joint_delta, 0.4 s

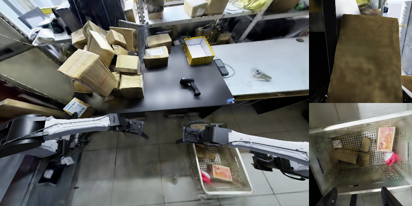R joints -100 152 79 -9 -4 -10, -62 -644 -216, 5 -16 -99, -100 0 -5, 64. L joints 122 135 64 -79 79 60, 6 534 38, 92 38 -10, 9 4 100, 94. Camera -86 -6 551, 44 13 -89, 15 -99 -7

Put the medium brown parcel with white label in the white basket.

R500500500500500500501 L498492492499505489442
